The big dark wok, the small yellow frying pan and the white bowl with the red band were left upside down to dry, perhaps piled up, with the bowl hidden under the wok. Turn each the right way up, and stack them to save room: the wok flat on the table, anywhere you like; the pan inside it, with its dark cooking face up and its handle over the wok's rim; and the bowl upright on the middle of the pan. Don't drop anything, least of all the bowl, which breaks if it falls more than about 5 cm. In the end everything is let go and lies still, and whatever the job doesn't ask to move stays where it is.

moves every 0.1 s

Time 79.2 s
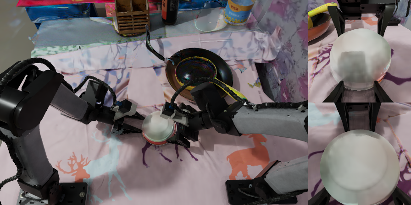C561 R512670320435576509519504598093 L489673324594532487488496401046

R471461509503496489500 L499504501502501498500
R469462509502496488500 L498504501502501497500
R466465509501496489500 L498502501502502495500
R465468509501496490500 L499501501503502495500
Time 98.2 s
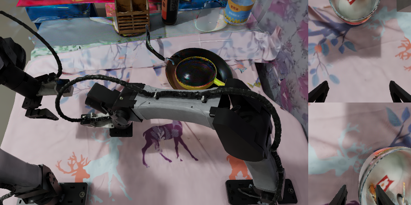C561 R470667320475595518495481598046 L424652331540592500500500400094

R498508505
R499508505
R500506505
R501503504
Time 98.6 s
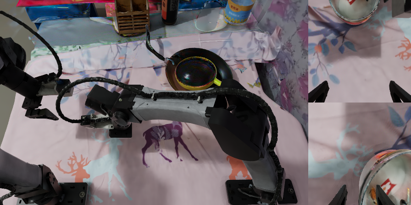C561 R469670320475595518495481598046 L424652331540592500500500400094

R501501504
R501500504
R501500504
R502500504
R502500504
R501500504
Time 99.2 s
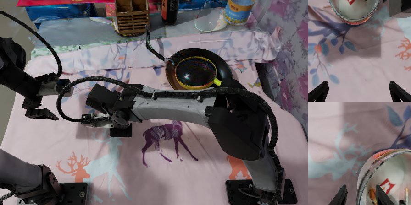C561 R469670321475595518496481598046 L424652331540592500500500400094

hold
hold
hold
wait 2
R499499499500500500460
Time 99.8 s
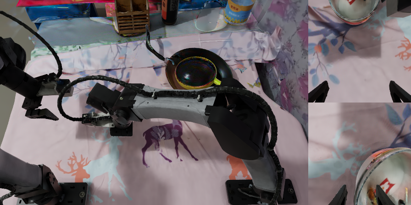C561 R469670321475595518496481598035 L424652331540592500500500400094

R499499499500500500460
R499499499500500500476
R500498501501500500495
R499498501
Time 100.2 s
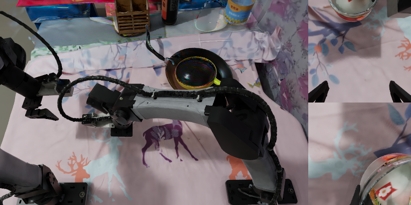C561 R469670321475595517496482598005 L424652331540592500500500400094

R499498501
R499497501
R499498501
R499498501
R499498500
R499498500
R499498501
R499498501
R499498501
R499498501
R499498501
R499498501
R499498501
R499498501
R499490501
R500482502
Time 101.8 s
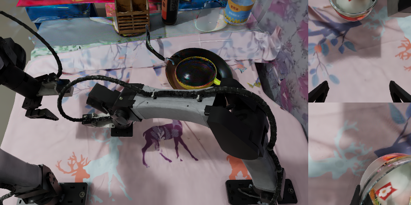C561 R470670321476596516496482598005 L424652331540592500500500400094

R504471506501503500496
R508463510501505501496
R518461518501508500496
R529461526501512499496
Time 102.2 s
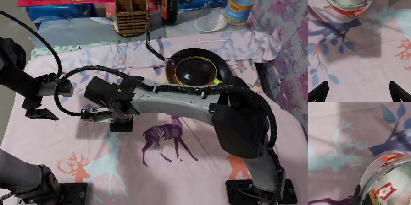C561 R472665323479597516498483599005 L424652331540592500500500400094

R531462526502513499496
R533460527503514500496
R532460527503514501496
R534460527503515501496
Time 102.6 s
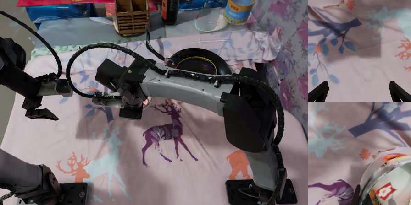C561 R481660332486597518510484598005 L424652331540592500500500400094

R526466521503512501496
R527468521504512501496
R529469521503512501496
R534467525503514500496
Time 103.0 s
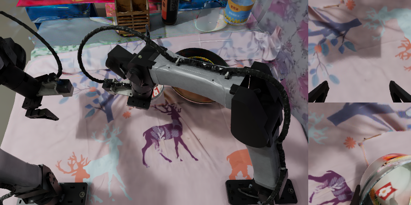C561 R489656339490598519520483597005 L424652331540591500500500400094

R528468521504512501496
R530469523504513501496
R533472521504513500496
R537472523503515500496
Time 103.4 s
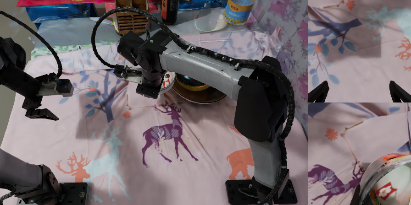C561 R497653347495598520531483593005 L424652331540591500500500400094

R530474519504512501496
R533475520504513500496
R534477520503513500496
R538478523503515500496
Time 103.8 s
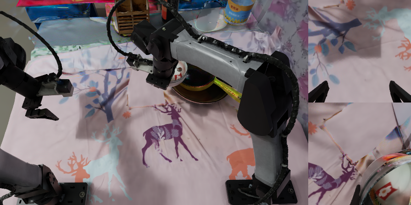C561 R506651354499598520542482589005 L424652331540591500500500400094

R530479519503512500496
R532484518503512499496
R529487515502511499496
R529491515501511499496
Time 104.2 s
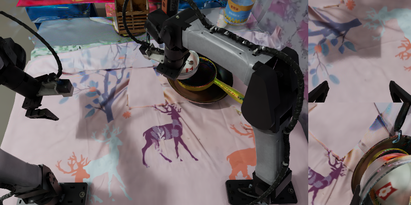C561 R515649361502598521552481584005 L424652331540591500500500400094

R527491514501511499496
R521493511501509499496
R517496508500507498496
R514499505500506498496
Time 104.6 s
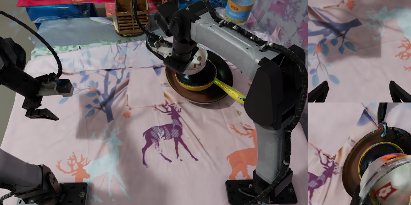C561 R520647365503598521558481579005 L424652331540591500500500400094

R514500506500506498496
R515501506500506498496
R515501506500506498496
R514501506500506498496
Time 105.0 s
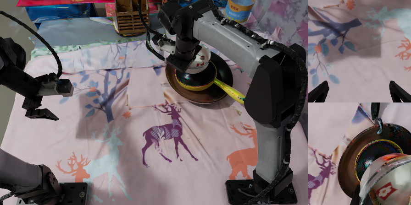C561 R523648367504598520560481577005 L424652331540591500500500400094

R513500506500505498496
R512499505500505498496
R510499503500504498496
R508499501500503498496
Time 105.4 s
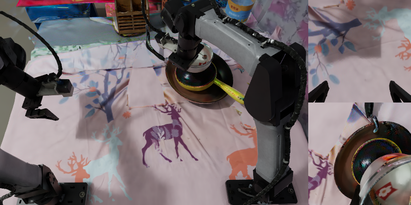C561 R524648368505598520562481576005 L424652331540591500500500400094

R507499500500503498496
R506499501500503498496
R506499501500503498496
R506499501501503498496
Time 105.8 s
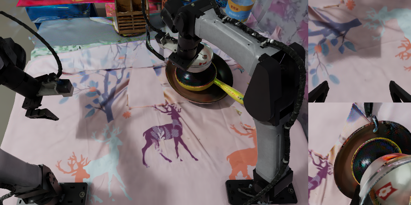C561 R525648368506598520563481576005 L424652331540591500500500400094

R506499500
R505499500
R504499499
R502499498
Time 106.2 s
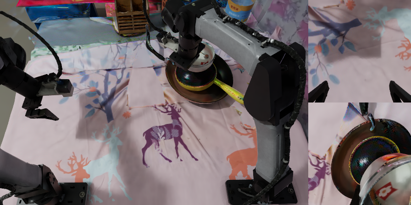C561 R526648369507598520564480574005 L424652331540591500500500400094

R501499498
R501500498
R500500498
R500499498
R500498499
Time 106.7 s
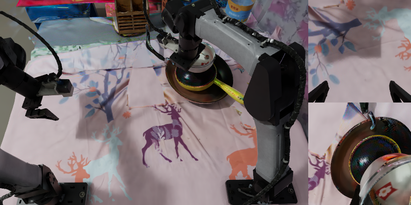C561 R526648369508598520564480574005 L424652331540591500500500400094

R500498499
R499497500
R499496500
R499496501
R499496501
R499501502
R500506504500499502496
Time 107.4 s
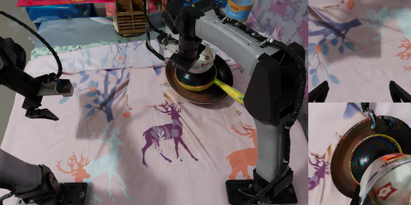C561 R526649368508598519564480574005 L424652331540591500500500400094

R500511504
R500513504
R499513504
R497512503
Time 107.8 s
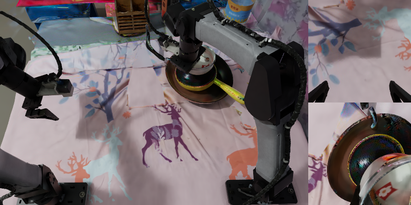C561 R527652369508598520564480574005 L424652331540591500500500400094

R497512503
R497511502
R497510502
R497510502
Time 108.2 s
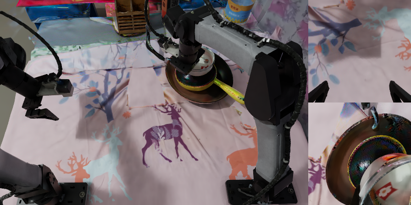C561 R527654369508598520564480574005 L424652331540591500500500400094

R498509502
R498507501
R498505501
R498504501
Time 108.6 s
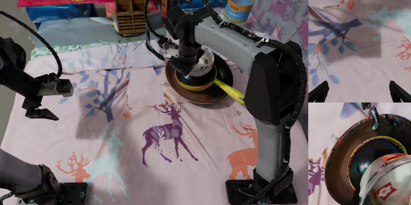C561 R527655370508598520564479574005 L424652331540591500500500400094

R498505501
R498505500
R498504500
R498504499
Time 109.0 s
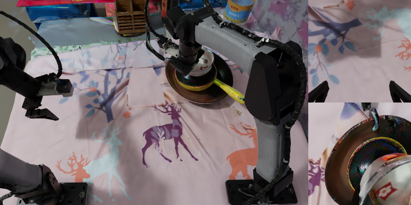C561 R527655370507598520564480574005 L424652331540591500500500400094

R499504499
R499503500
R500503500
R500502500
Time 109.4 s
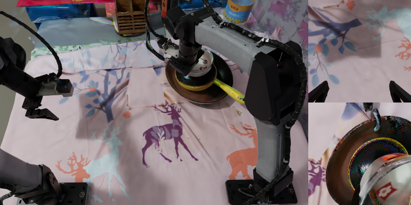C561 R526656370506598520564481575005 L424652331540591500500500400094

R500502500
R500502500
R500502500
R500502500
R500502500
R500502500
R500502500
R500502500
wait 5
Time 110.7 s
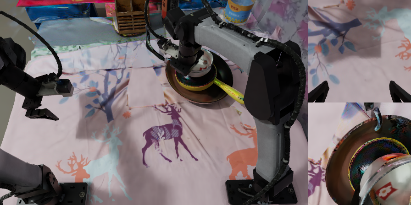C561 R526656370506598519564481575005 L424652331540591500500500400094

R500499500500501500531
R500499500500501500531
R500499500500500500522
hold
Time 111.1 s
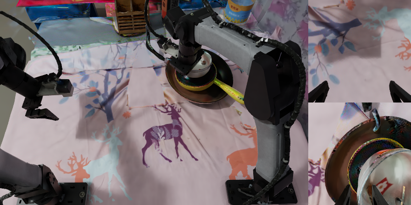C561 R526656370507598520564480574034 L424652331540591500500500400094

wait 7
R499493498
R498485496
R498474492
R499466487
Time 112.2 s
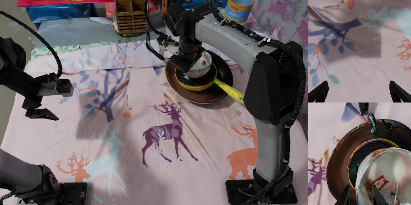C561 R526652370506598521564480574034 L424652331540591500500500400094

R506463475
R510460465
R514462456
R517469451
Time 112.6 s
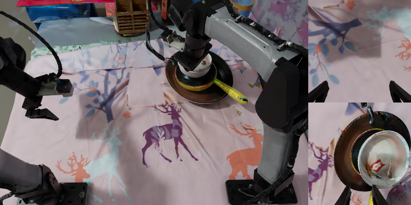C561 R530641363506598521564480574034 L424652331540591500500500400094

R518479451
R517486455
R515489460
R513490465
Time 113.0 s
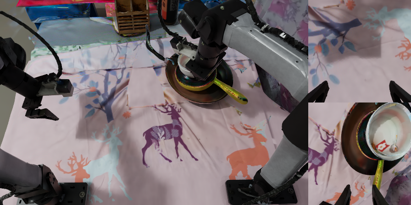C561 R536636351506598521564480574034 L424652331540591500500500400094

R511491470
R508494478
R507496480
R506497481
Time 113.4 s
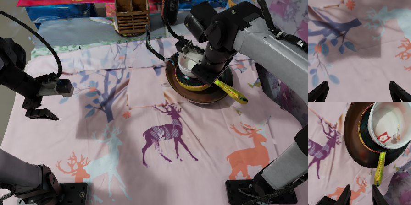C561 R539634345506598521565481574034 L424652331540591500500500400094

R506497481
R505496482
R505496484
R505497484
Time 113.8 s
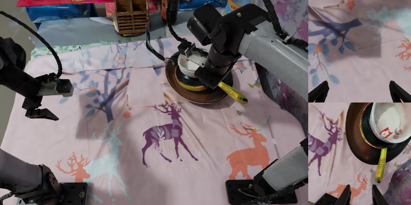C561 R540633342506598521565481574034 L424652331540591500500500400094

R505498484
R504498485
R503498488
R502499490
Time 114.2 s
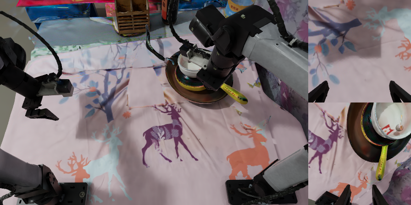C561 R541632341506598521565481574034 L424652331540591500500500400094

R502500491
R502501492
R502500492
R502500492
R501499494
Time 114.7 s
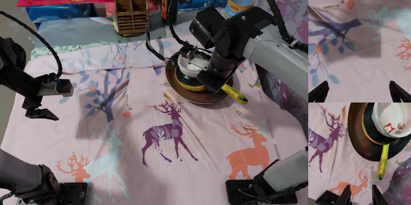C561 R541632339506598520564481574034 L424652331540591500500500400094

R501499496
hold
hold
hold
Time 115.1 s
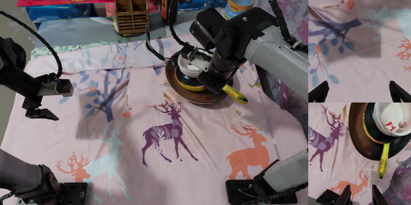C561 R541632338506598520564481574034 L424652331540591500500500400094

hold
hold
hold
hold
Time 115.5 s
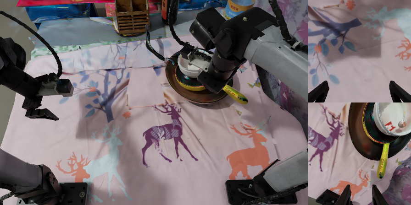C561 R541632338506598520564481574034 L424652331540591500500500400094

hold
hold
hold
hold
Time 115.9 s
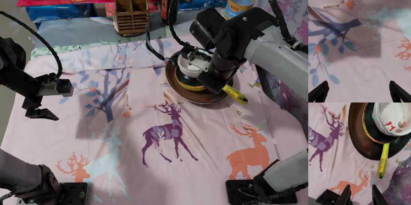C561 R542632338506598520564481574034 L424652331540591500500500400094

hold
hold
hold
hold
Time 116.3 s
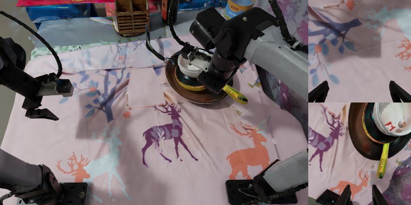C561 R542632338506598520564481574034 L424652331540591500500500400094

done
